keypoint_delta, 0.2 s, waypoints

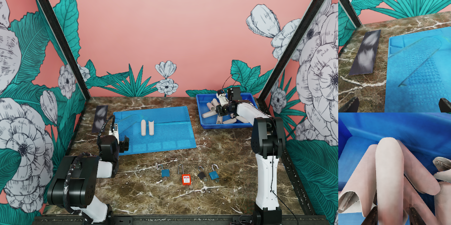R 312 846 715, -15 81 57, 96 -3 29, 36. L -268 810 502, -17 43 89, 98 19 10, 96. Camera 891, 1 77 64, 100 -1 0

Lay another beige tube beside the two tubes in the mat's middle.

R503509502499502493489505492 L500500500
